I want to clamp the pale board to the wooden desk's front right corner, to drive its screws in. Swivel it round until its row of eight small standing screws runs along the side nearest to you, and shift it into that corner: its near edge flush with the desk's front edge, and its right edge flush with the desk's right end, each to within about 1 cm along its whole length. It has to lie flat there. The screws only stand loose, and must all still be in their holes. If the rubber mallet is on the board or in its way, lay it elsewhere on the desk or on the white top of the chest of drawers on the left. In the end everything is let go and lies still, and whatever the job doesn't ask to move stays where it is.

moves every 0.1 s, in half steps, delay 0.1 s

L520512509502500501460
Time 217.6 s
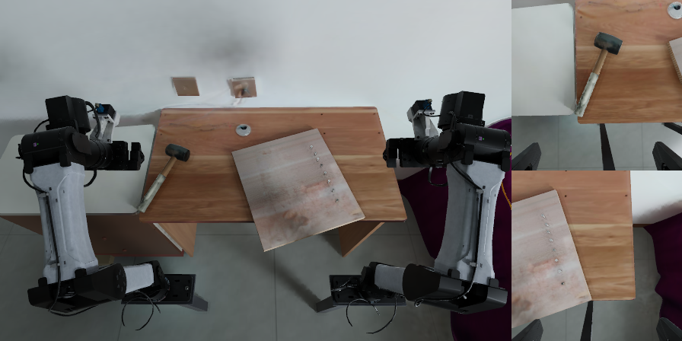C560 R590655347501588548600499500095 L412655346501588547600500499094

L543524517503500499460
L579544533506502501460
L599552548513498499460
L609556559520494500460
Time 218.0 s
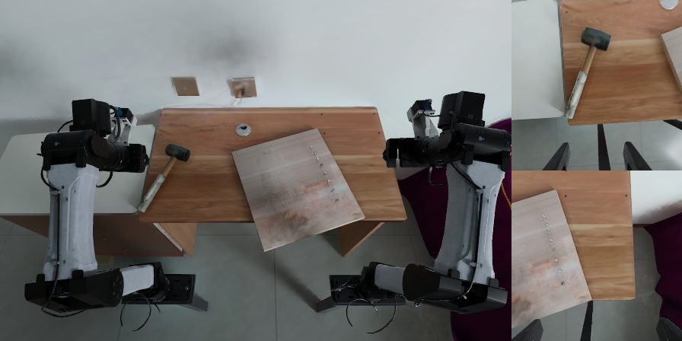C560 R590655347501588548600499500095 L422662348504590544600500493036

L609552570522488499474
L608548578525484498491
L610550583525484498500
L610558583525484498500
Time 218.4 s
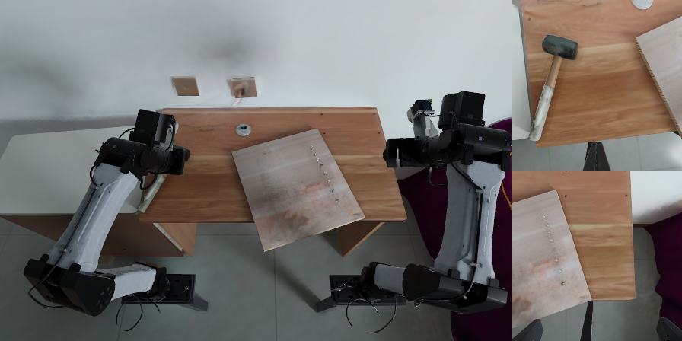C560 R590655347501588548600499500095 L443674354505588547599500488000

L612560582523486497500
L611562580526486496500
L609566579526488496500
L592588569524488495500
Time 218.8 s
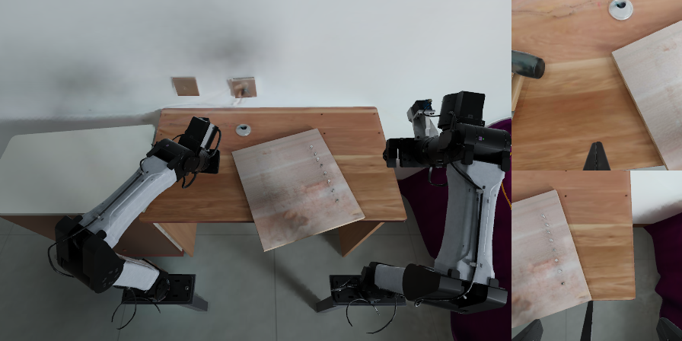C560 R590655347501588548600499500095 L462687363504585552599502489000

L575604562524490495500
L547620547522492494500
L531626540523494493500
L518598534523494493500
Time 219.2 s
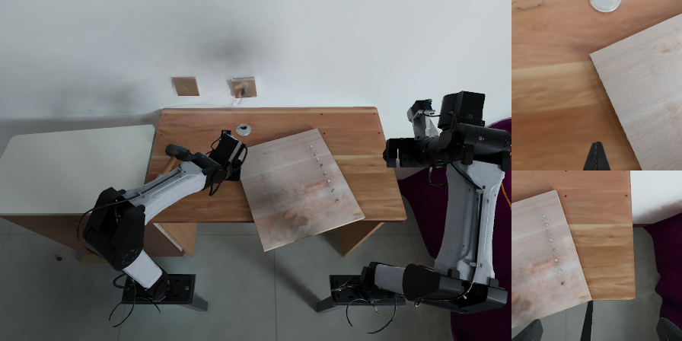C560 R590655347501588548600499500095 L473705368503583555599503490000

L516566533521494492500
L518520534521496492500
L517496531518496493500
L510490522513496495500
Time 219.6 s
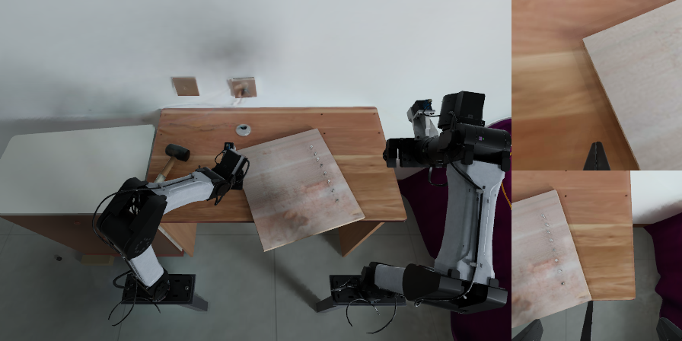C560 R590655347501588548600499500095 L474720370504580559600502491000

L503496512507496499500
L500500509
L499502506
L500502504
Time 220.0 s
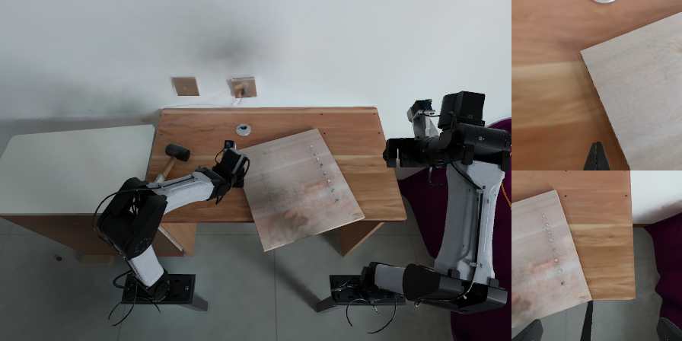C560 R590655347501588548600499500095 L475719371505578562600500492000

hold
hold
hold
hold
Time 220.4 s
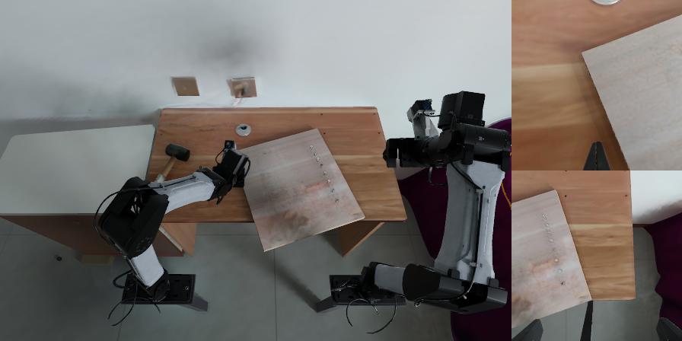C560 R590655347501588548600499500095 L475719372504578563600501493000

hold
L500514500
L500532500
L501544498
L498550495
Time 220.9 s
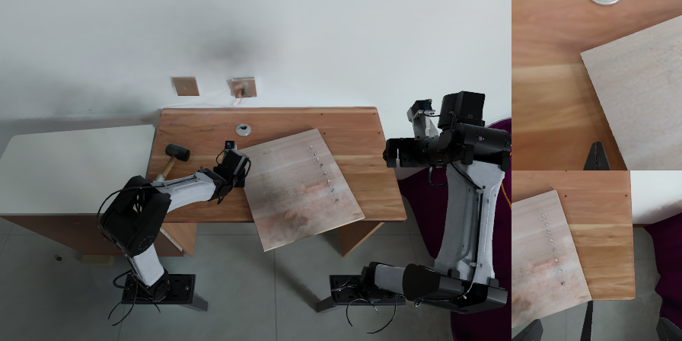C560 R590655347501588548600499500095 L475722372504578563600501493000

L502542495
L511536496497502501500
L529524504499504497500
L542516510499506493500
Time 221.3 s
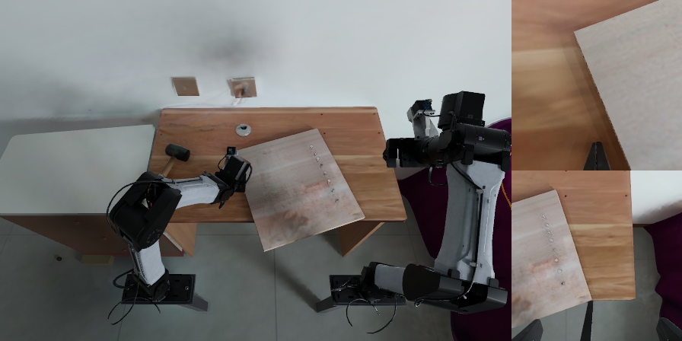C560 R590655347501588548600499500095 L476728372503578562600502493000

L553508515500510489500
L557500514500512485500
L564500513498514486500
L574498515498518486500
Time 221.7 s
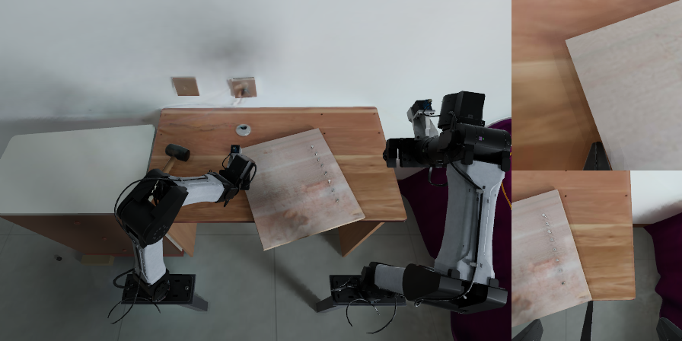C560 R590655347501588548600499500095 L479729375503576565600502493000

L587498516496520485500
L595496513495524487500
L605500514495526487500
L614498513492530488500
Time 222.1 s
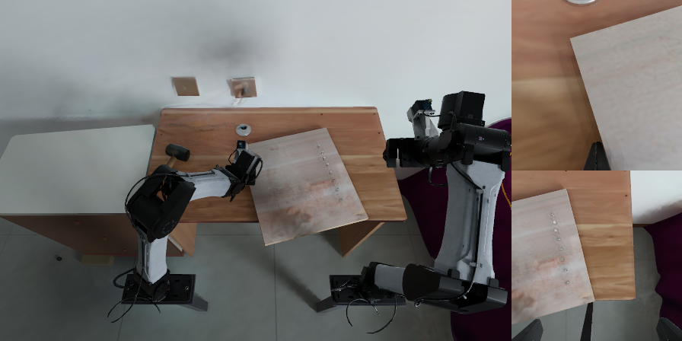C560 R590655347501588548600499500095 L485728380504576565600501492000

L621502512492532488500
L621506508491532490500
L598506495491530490500
L590510489491528491500
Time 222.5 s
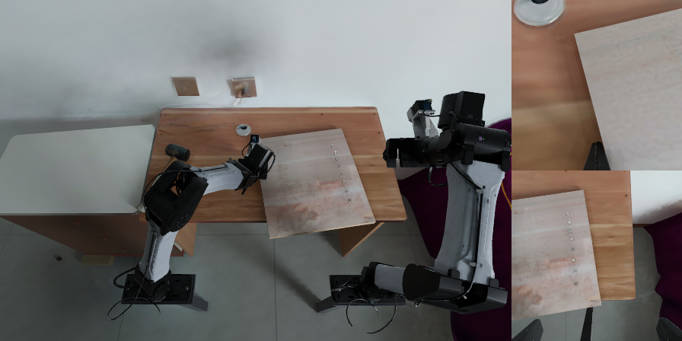C560 R590655347501588548600499500095 L496728386509575566599500487000

L583512486491528491500
L576510486491526491500
L555512480492522494500
L534510473491518496500
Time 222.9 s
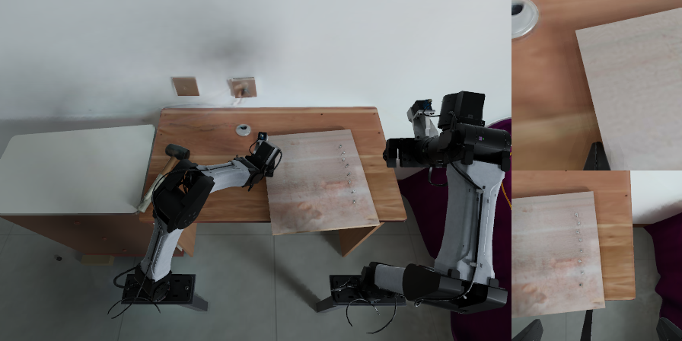C560 R590655347501588548600499500095 L501728388511575565599500484000

L522510475490516498500
L516510474491516500500
L511510474491514500500
L505510474490512502500
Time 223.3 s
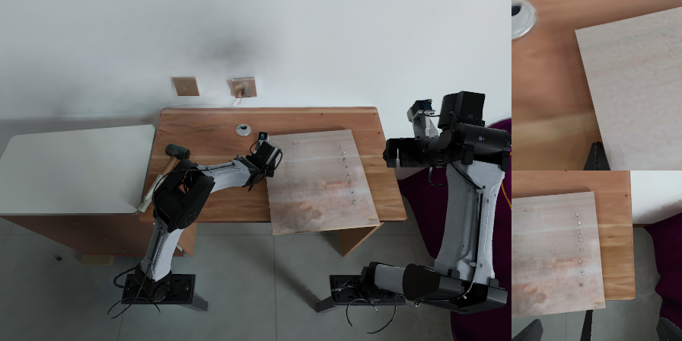C560 R590655347501588548600499500095 L501729388511575565599500483000

L499508473490512502500
L493508475491510505500
L494508473491510505500
L494508473489510504500
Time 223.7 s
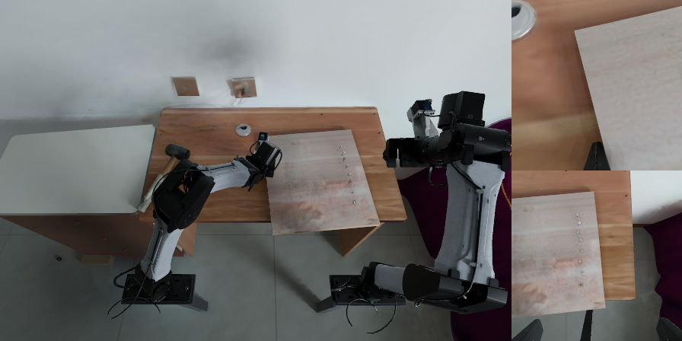C560 R590655347501588548600499500095 L501728388511574566598501482000

L494508473489510504500
L494508473489508504500
L494508473489508504500
L500500500500500500500
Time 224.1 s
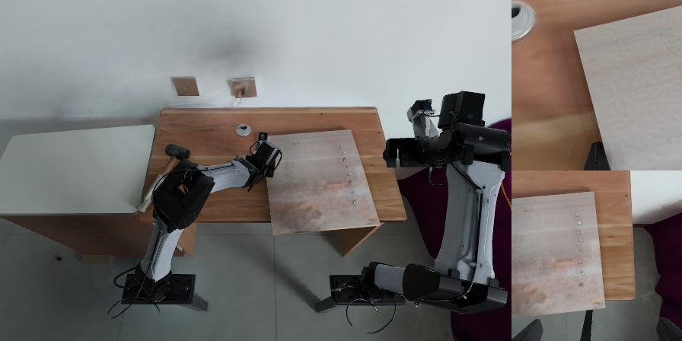C560 R590655347501588548600499500095 L501728388512574566598501482000

L500500500
hold
hold
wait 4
R496510520500498500460 L493498501
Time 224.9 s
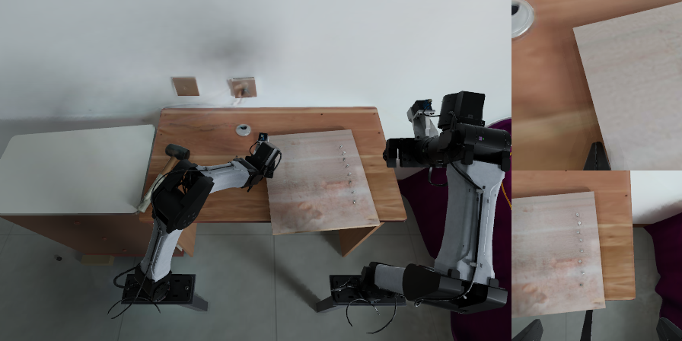C560 R590655347501588548600499500095 L501729387512575565598501481000

R492518542500496500460 L485494500
R485538583500490500460 L480484500
R480554616500488500460 L478472501
R478562634502486501460 L485438495499502502500
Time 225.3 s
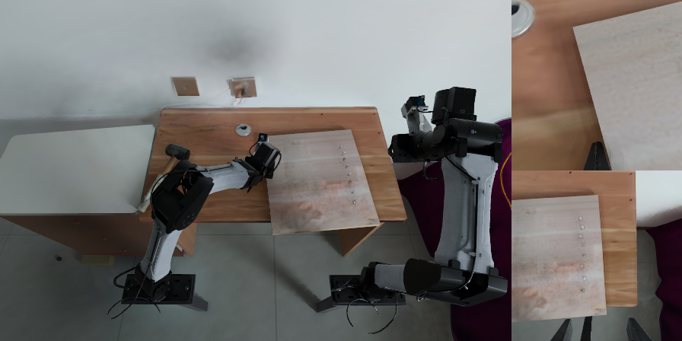C560 R588658354499588548600499504037 L501728386512574566598500481000

R477560641506488501473 L489402495500506500500
R476552643508488501490 L511388459501524498500
R476544644511486500500 L535386426504540495500
R474538648513486499500 L551418389502552496500
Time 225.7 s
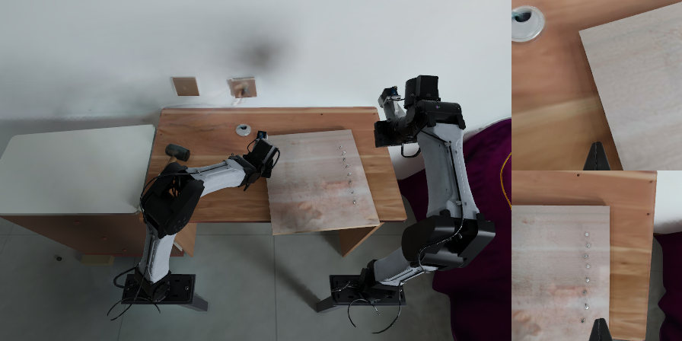C560 R584671374495590544599500511000 L500720382514576564597501476000

R473538645513484499500 L562460359500560500500
R470538642513484501500 L565488352497562503500
R470540642511482500500 L563492357497562501500
R466544640512480503500 L568478366502560496500
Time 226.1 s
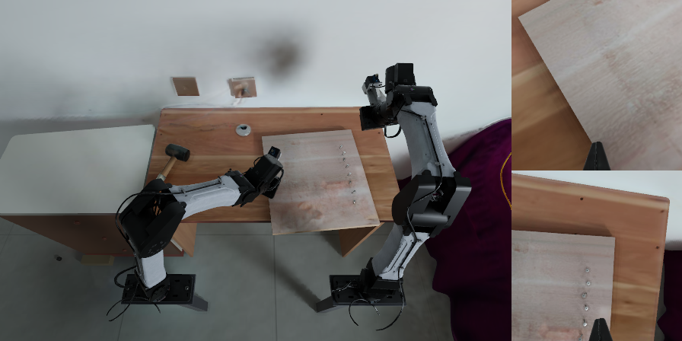C560 R581680396493588546598499517000 L508715359530578555586502449000

R464548637514480504500 L571468369504560491500
R463560628518478504500 L573464368505560489500
R464570622523478503500 L572468366502560490500
R467590604519478502500 L569482369502556490500
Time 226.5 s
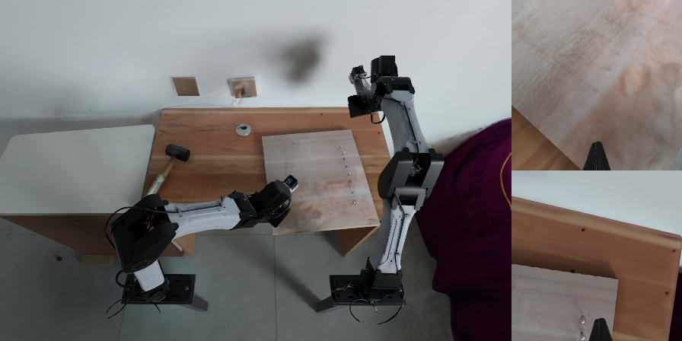C560 R578690416489586550597498525000 L518715335544580541566502425000

R470602592516478503500 L566496370502552490500
R475616567505480502500 L547516414502536490500
R480624546499482502500 L535526456502520490500
R481602529497486503500 L523516493502506490500
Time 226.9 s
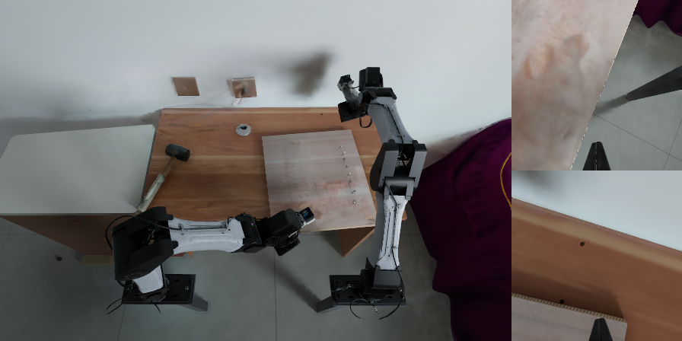C560 R576709427485585550595497532000 L525718315553580527545501411000

R483578519497490503500 L518508508504502491500
R485542513498492504500 L516496509504502491500
R486520511501494503500 L515490511504500491500
R484508511503494503500 L511492509503500493500
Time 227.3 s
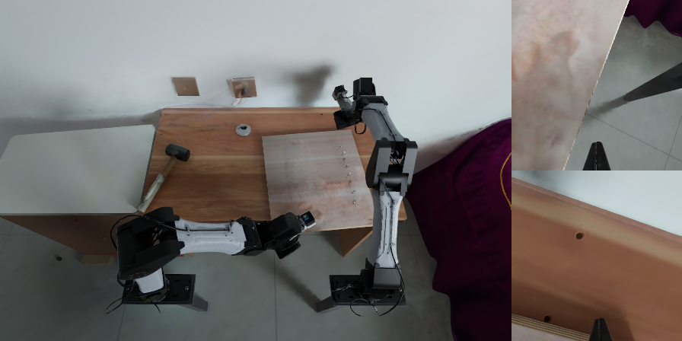C560 R576721428484587547594498535000 L526721314555579527544500410000

R485504509503494503500 L509494509
R485504509503494503500 L508496506
R486504507503496503500 L505498504
R488506508
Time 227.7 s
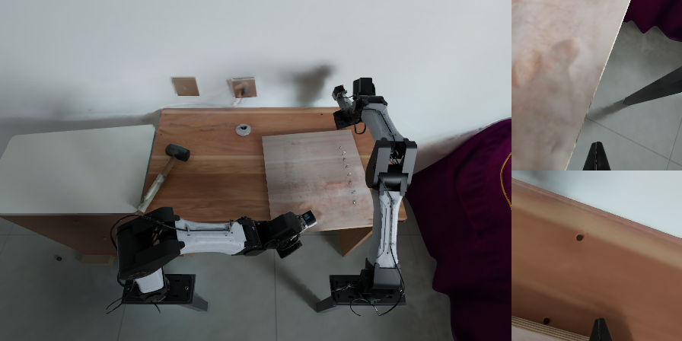C560 R575721429484587547593498535000 L528720314557578527543500410000

R489508504
R495508502
R498504499
hold
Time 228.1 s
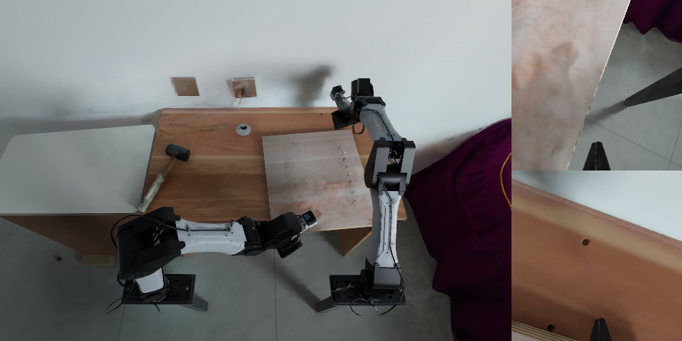C560 R574722430482586548593499537000 L528720315558577528543500410000

hold
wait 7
R505510498497500501500 L500514500
R508524497496500500500 L502530501
R510536498494500499500 L501542503
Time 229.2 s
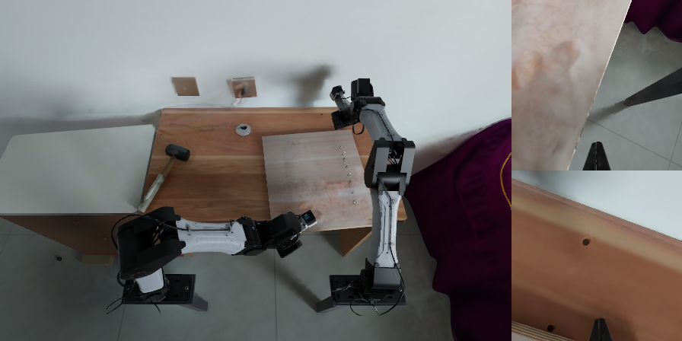C560 R573722430482586548593499537000 L528721315557577528543500410000

R508548497491500500500 L505538504500502500500
R506558485489500500500 L508516512
R506562472489500500500 L512498518501502492500
R508564453485500500500 L510486531501502492500
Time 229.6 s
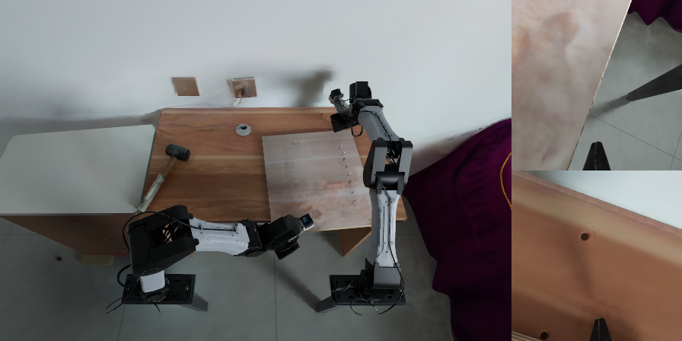C560 R573727429482587545593500537000 L526728316554579527543501410000

R511562441481500498500 L509482539501504494500
R515568430472500499500 L506482540502506496500
R520572421464502497500 L505480548503504497500
R527570420461502498500 L500478555506502496500
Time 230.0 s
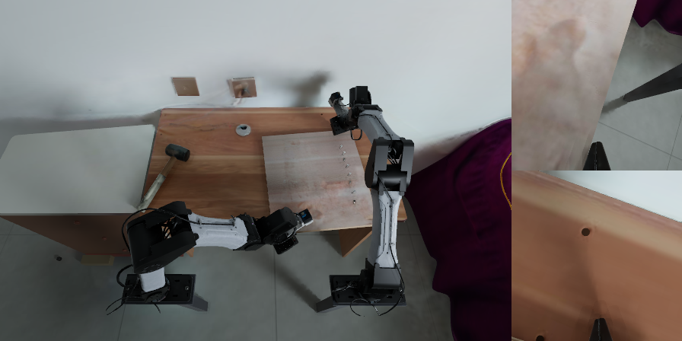C560 R573729429481585548593499538000 L526727318557579522539497408000

R532570418462502496500 L495474561508502497500
R541568417461502498500 L487472573512502497500
R548568416461502498500 L480470585514502498500
R558566414460502497500 L473466602516504498500
